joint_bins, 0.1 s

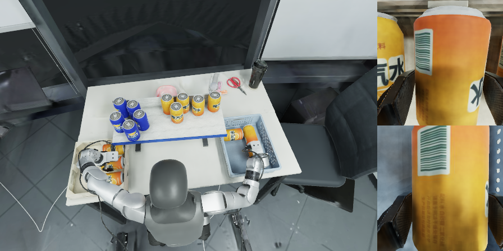R joints -20 -53 -20 16 -10 58 52, 266 -431 31, 50 -20 -85, 2 -97 24, 66. L joints -76 72 -115 63 -54 -41 -66, 294 326 44, 15 -29 -95, -99 -5 -14, 66. Camera -177 -47 1070, 55 -3 -84, -9 -100 -2

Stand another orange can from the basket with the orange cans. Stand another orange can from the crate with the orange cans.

135 120 124 109 129 142 136 119 118 138 126 116 133 132 126 118
